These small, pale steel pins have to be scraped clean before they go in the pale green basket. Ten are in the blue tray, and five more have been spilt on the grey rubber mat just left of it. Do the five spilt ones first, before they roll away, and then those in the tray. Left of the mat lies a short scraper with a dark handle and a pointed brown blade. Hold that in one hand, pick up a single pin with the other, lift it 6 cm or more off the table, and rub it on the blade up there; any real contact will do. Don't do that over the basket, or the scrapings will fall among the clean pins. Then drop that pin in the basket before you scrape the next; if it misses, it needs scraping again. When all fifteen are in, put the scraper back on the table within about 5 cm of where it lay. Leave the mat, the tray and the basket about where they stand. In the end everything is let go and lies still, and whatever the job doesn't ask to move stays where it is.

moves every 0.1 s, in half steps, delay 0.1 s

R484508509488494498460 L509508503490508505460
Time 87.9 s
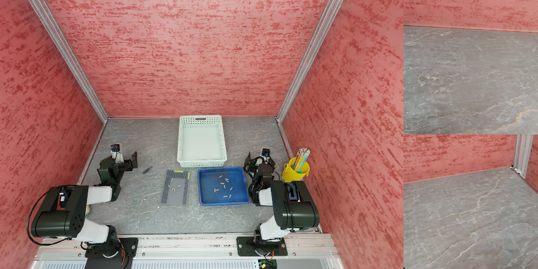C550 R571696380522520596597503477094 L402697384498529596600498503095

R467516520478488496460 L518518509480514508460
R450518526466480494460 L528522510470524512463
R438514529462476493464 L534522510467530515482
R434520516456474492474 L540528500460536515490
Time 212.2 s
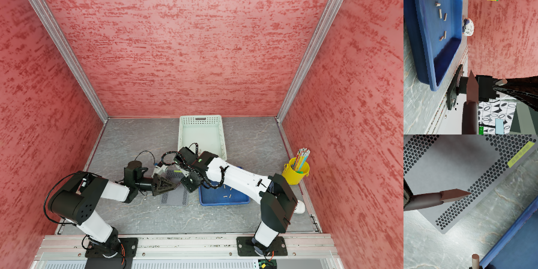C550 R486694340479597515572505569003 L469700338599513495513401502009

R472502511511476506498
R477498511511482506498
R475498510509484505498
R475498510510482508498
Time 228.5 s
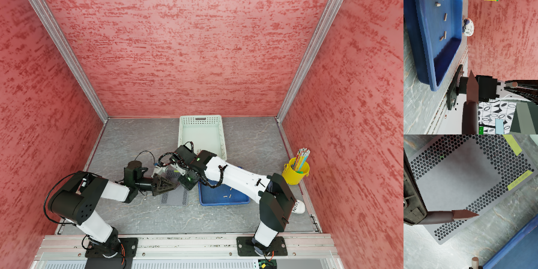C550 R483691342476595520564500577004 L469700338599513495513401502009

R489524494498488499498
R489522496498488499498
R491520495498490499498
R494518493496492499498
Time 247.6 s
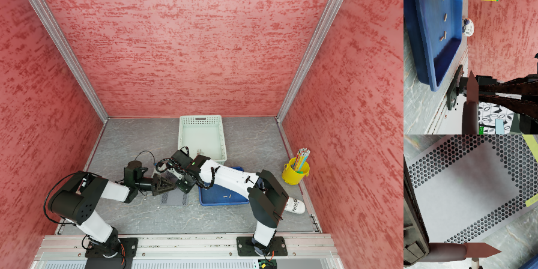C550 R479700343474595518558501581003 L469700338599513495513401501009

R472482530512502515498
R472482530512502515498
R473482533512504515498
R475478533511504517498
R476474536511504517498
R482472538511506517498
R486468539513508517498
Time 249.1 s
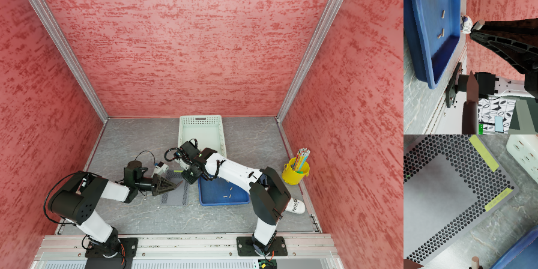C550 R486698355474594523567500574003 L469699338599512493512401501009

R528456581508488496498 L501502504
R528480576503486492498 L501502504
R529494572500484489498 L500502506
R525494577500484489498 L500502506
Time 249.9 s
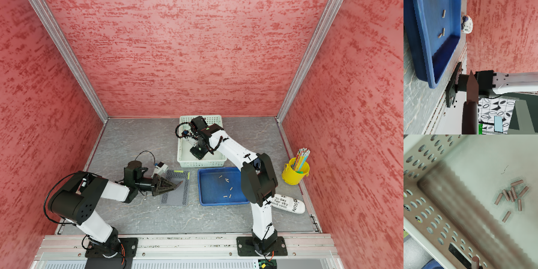C550 R495695383480594527562491578004 L469699338599512493512401502009

R525534567501486492498 L500502506
R525540565502486490498 L500502506
R525546565503486491498 L500502506
R525548567505486491498 L501502504
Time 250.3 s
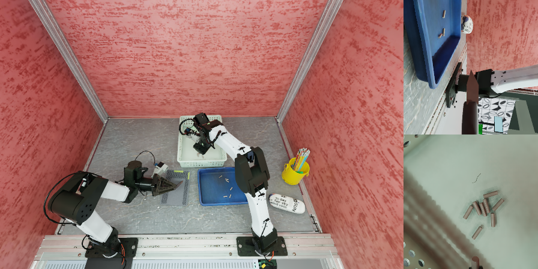C550 R499703393484596525558489581004 L469699338599512494512401502009

R522542561507488492498 L501500504
R519534564508490495498
R517528564510490495498
R511510551510492497522
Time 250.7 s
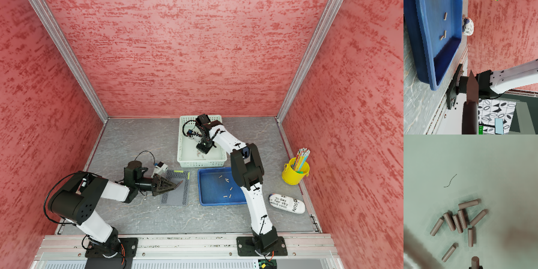C550 R502713400487597523554487583004 L469700338599513494513401502009

R508500535509494499522
R503488520508496501515
R500484517508498503500
R501486515506498502500
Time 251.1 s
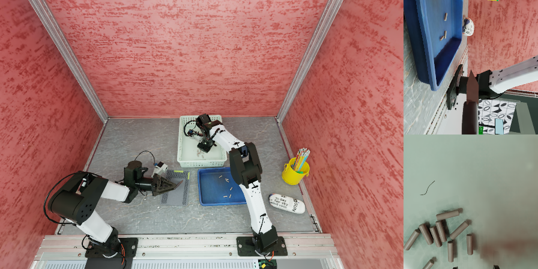C550 R503715403489596524552485584024 L469700338599513495513401502009

R502486513
R506470500
R511454487
R519426464503492499500
R526394446501486498500
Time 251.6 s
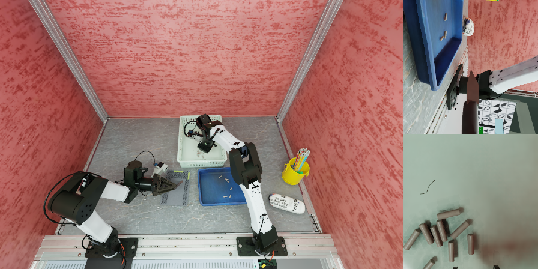C550 R504715402489597523551485584024 L469700338599513495513401502009

R532366431501480496500
R537362416499476496500
R542394403494476493500
R543430399490476492500
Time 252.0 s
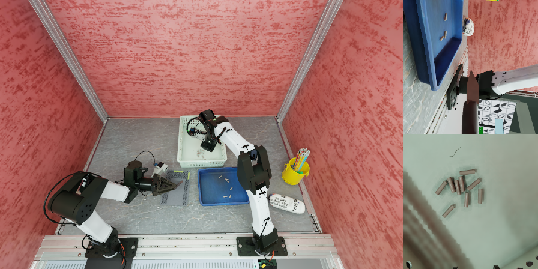C550 R508699394489596524545483588024 L469700338599513495513401502009

R540456402488478491500
R538474403490478492500
R535480404491480495500
R534482408495480496500
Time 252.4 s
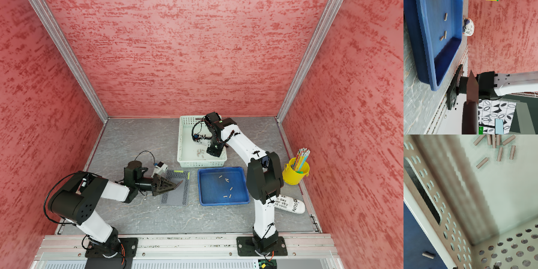C550 R514694379492598517536487592024 L469700338599513495513401502009

R530488413497480497500
R526498416497478497500
R524506422499478497500
R524516428500478500500
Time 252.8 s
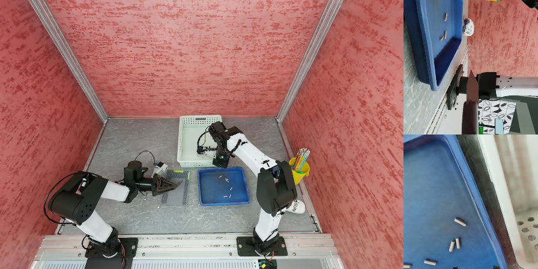C550 R520696364495599511528491596024 L469700338599513495513401502009

R523520432500480500500
R521522435502480501500
R518526439502480501500
R519528437502478501500
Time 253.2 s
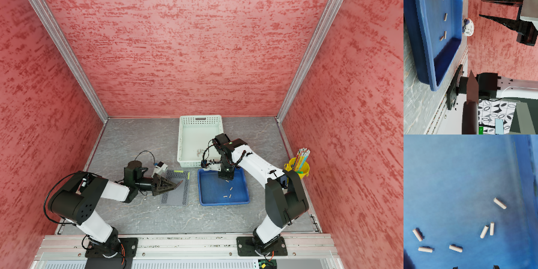C550 R525703352497600507519494598024 L469700338599513495513401502009

R518526440503480499500
R517524447503480499500
R514518456503482499500
R513514464502486501500
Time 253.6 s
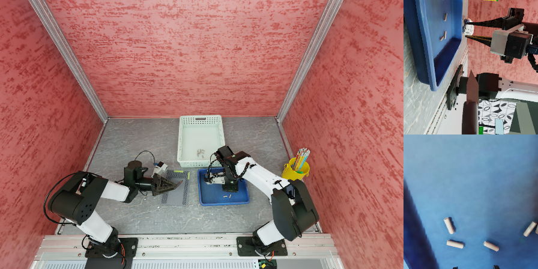C550 R529709341499600504511496599024 L469700338599513495513401502009

R507508475502488501500
R500508489504482501500
R492510499506478502500
R490510503506476502500
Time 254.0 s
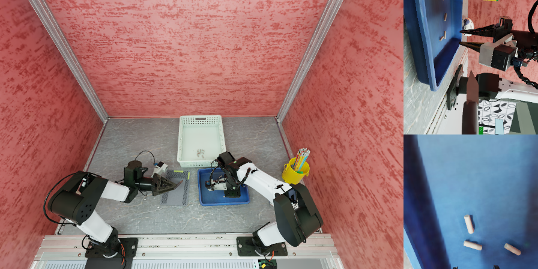C550 R530713337499600504505496600024 L469700338599513495513401502009

R492510504506476502500
R492510504504478501500
R493510502502480501500
R493512502500480500500
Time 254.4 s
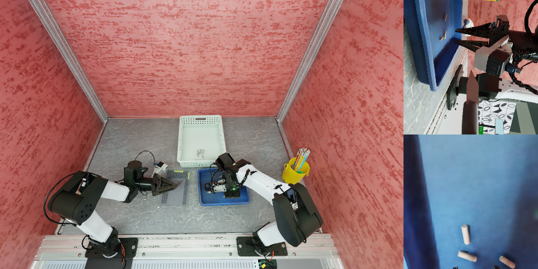C550 R529714338498600506495494600024 L469700338599513495513401502009

R494516500500478500500
R496512499500482500500
R497506497500488500500
R497500497500492500500
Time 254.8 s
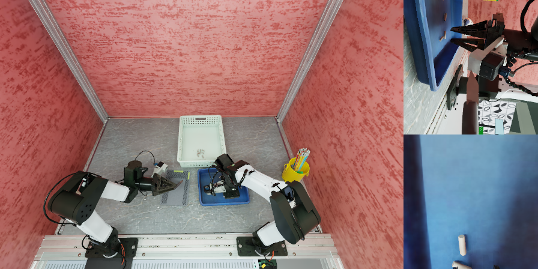C550 R528717339498600507488493599024 L469700338599513495513401502009

R499500496
R500500494
R503500492
R503500492
R503500492
R503500492
R503500492
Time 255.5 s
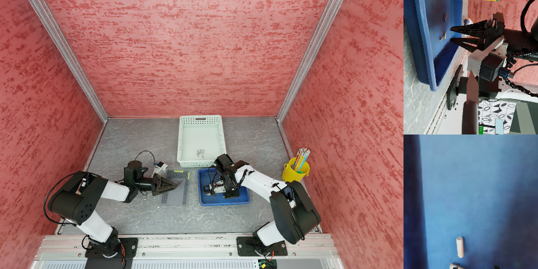C550 R528717339497600508486492599024 L469700338599513495513401502009

R502500494
R500500494
R500500494
R502500494
R503508491494500498500
R505514487489500496500
R506520483487500495500
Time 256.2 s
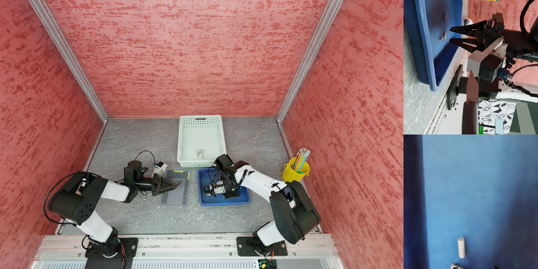C550 R528717339498600507485493599024 L469700338599513495513401502009

R506522483487500495500
R503516486489500496500
R503516486489500496500
R503514486491500497500
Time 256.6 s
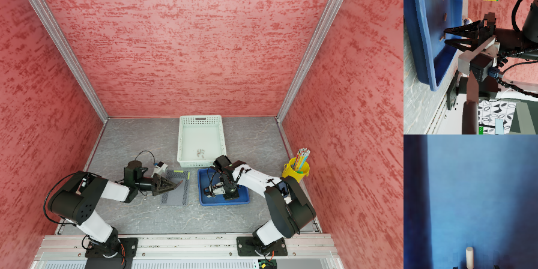C550 R529721337501600502485498599024 L469700338599513495513401502009

R502510488492500497500
R502510488491500497500
R505514487489500496500
R505514487491502497500
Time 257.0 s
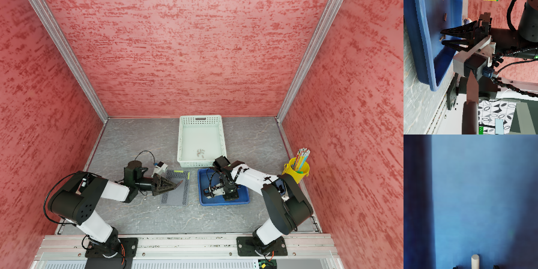C550 R529722337502600500485501599024 L469700338599513495513401502009

R504514489492502497500
R506514489492502497477
R504514489492502497477
R507514488492502497492
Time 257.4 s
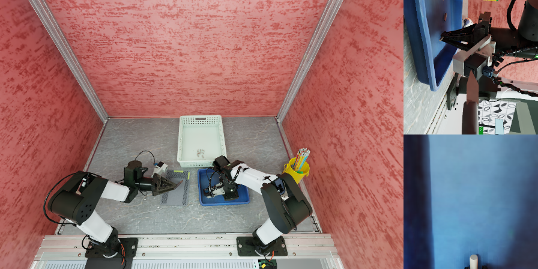C550 R529722337502600499485501599006 L469700338599513495513401502009

R507514486491502497500
R505514485492502497500
R507514486492502497500
R505492487492504497498
R503472486494506500498
R483438489496518505498
R457406495502526513498
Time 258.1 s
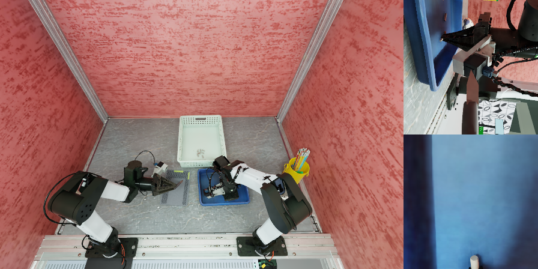C550 R529721336503600498486502599004 L469700338599513495513401502009

R420388503507536522498
R397390501507544528498
R398414493501544526498
R409434492500542523498
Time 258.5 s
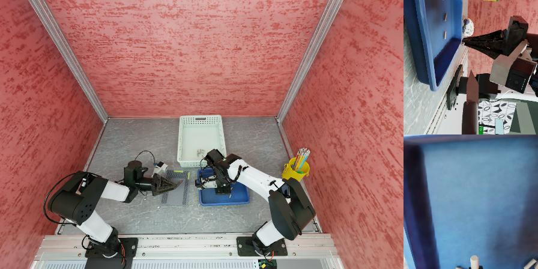C550 R516707339494600506499494600004 L469700338599513495513401502009

R419446494499540521498
R444462496496532516498
R440462501496532516498
R433458503498532516498
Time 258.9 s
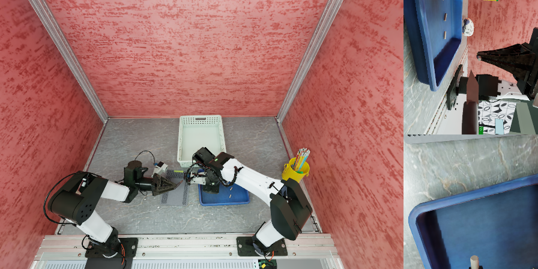C550 R505700339486599510514492599004 L469700338599513495513401502009

R417450506501532520498
R437458504503526516498
R443460509503528514498
R445462512503528514498
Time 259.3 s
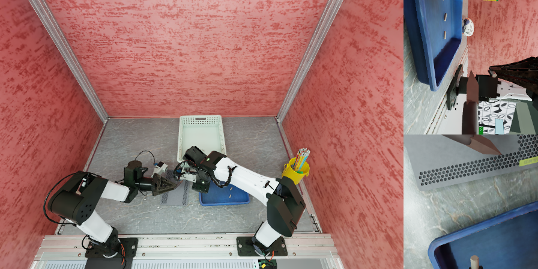C550 R494695339481597512526493596004 L469700338599513495513401502009

R439460514505526515498
R455466511504520512498
R467486514500526511498
R473500516498530510498
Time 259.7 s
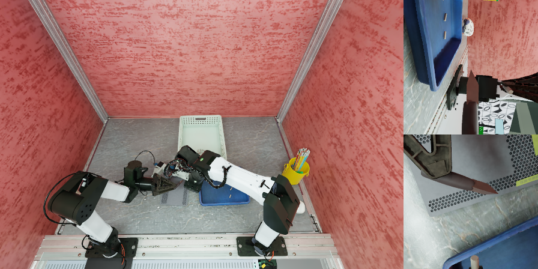C550 R487692339478596515535494593003 L469700338599513495513401502009

R476506514498528512498
R474504514500526513498
R476502513500524513498
R479508510498522510498
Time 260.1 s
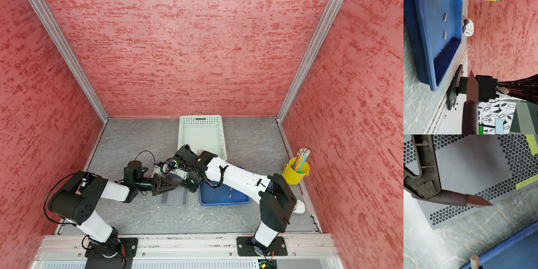C550 R484693340477596516546496589003 L469700338599513495513401502009

R485510507497516508498
R486510508498516506498
R485510507497516508498
R485508507499516508498
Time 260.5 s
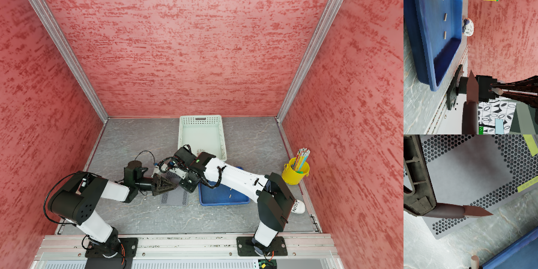C550 R483695341476596516553499585003 L469700338599513495513401502009

R487508506500514506498
R488504504501510504498
R489500507501506504498
R492498505
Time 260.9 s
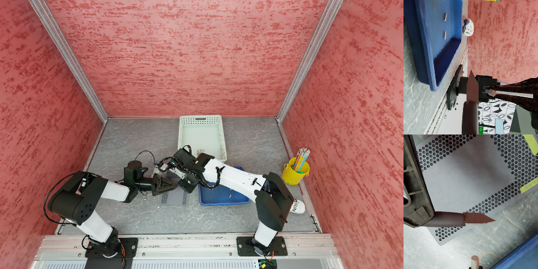C550 R482696341476596516557500582003 L469700338599513495513401502009

R493498508
R493496506
R493496506
R493496506
R493496506
R493496506
R493496506
R496498505
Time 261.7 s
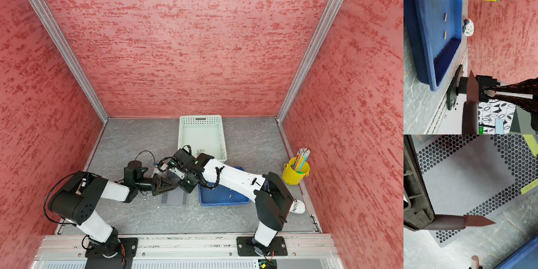C550 R481696341475595517558501582003 L469700338599513495513401502009

R496498505
R499498504
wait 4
R496510505499500497498
R495524507497502497498
R495530509498502495498
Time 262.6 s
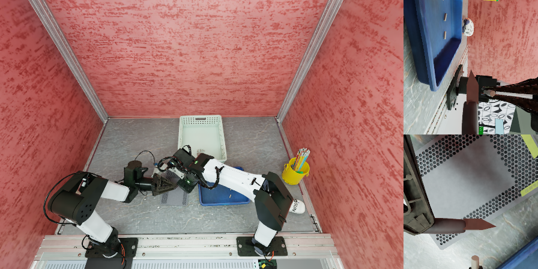C550 R481697341475595517558501581003 L469700338599513495513401502009

R495526509497502497498
R486508516503500503498
R477494521509500510498
R472486524510500514498
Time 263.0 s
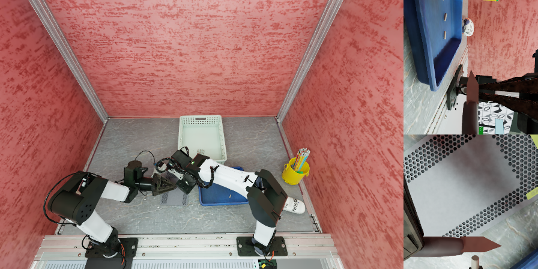C550 R480701342477596516558501581003 L469700338599513495513401502009

R471484526512500515498
R474486525510500514498
R473486526510500514498
R474486525510500514498
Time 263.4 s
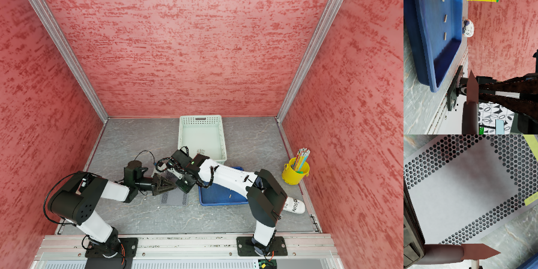C550 R479701343476596517559501581003 L469700339599513495513401501009

R476486525510502514498
R478482526510502514498 L499500496
R479478528512502515498 L499500496
R485474531512504515498 L499500496
R488472534512504515498 L499500496
R497470537510508514498 L499500496
R506470543510510512498 L499500496
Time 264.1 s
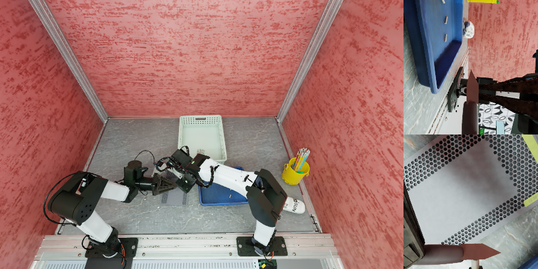C550 R479701344475595516559502581003 L469700339599513496513401501009

R516470549511512510498 L500500494
R524468551512514509498 L500500494
R534458559510514508498 L499502497
R541448562506514507498 L499504502
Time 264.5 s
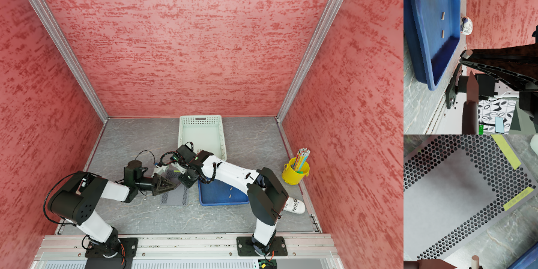C550 R482701350474595519564502577003 L469699338599512494512401501009

R543442573504522508498 L501506504
R541442579501528509498 L500506506499494502492
R535460562496526505498 L500506506499494502492
R534482559490530503498 L500506506499494502492
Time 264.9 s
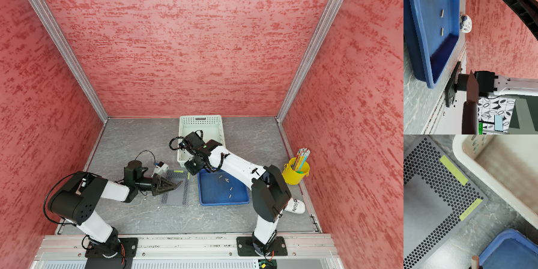C550 R489693363474593527574502567003 L469699338599512493512401501009

R534498559487534502498 L500506506499494504492
R529500553486532503498 L500508506499494504492
R531502560488534504498 L498508506499494504492
R530504564489536507498 L498508506499494504492
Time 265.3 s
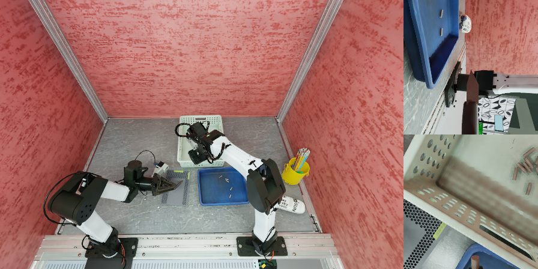C550 R494693374478594527584505553003 L470699338599512493512401501009

R526506558490534505498 L498508506499494504492
R527524555489536507498 L498508506499494504492
R526536552489538507498 L498508506499494504492
R524536545492534505498 L500506506499494502492
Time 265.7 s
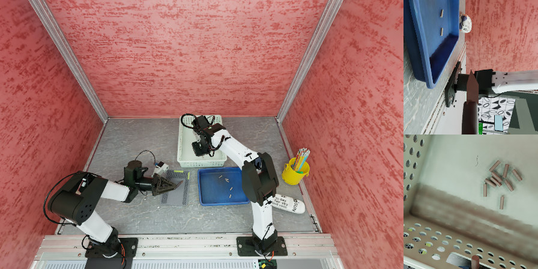C550 R498696384481594527593508537003 L469699338599512493512401501009

R518546549493536506498 L500504506
R516550550495538509498 L501502504
R511544546499536508498 L501500504
R513546545499536508498 L501500504
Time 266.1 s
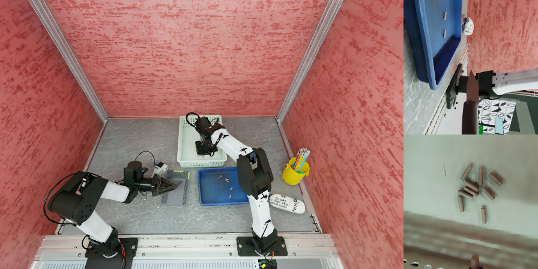C550 R502706389484596524598511519003 L469700338599513494513401502009

R513546545500536506498 L501500504
R510532536501528504522 L501500504
R510518525501518503522 L501500504
R504496518504510501515 L501500504
